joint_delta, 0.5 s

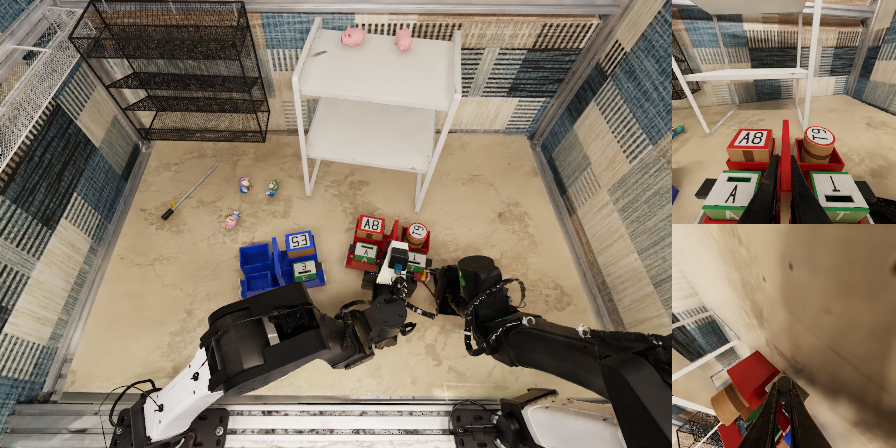R joints 18 80 15 22 4 112, 297 -222 27, 71 16 -69, -70 17 -69, 13. L joints -68 135 64 70 -56 2, 325 -111 100, 98 -19 -3, -19 -98 -4, 8. Camera -2 0 744, 52 1 -86, 0 -100 -1

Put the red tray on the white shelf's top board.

R522550431707553470488 L502520511529515496492
